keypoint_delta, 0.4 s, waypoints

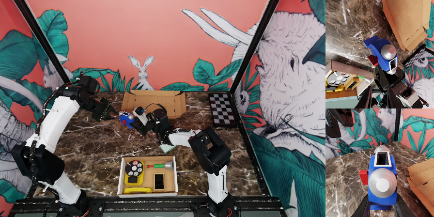R -151 714 500, -89 24 39, 41 4 91, 32. L -227 630 478, 50 84 23, 50 -50 71, 25. Camera 870, 0 77 64, 100 0 0

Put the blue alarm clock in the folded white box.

R494490500519481555508486509 L497503508522483496497499523
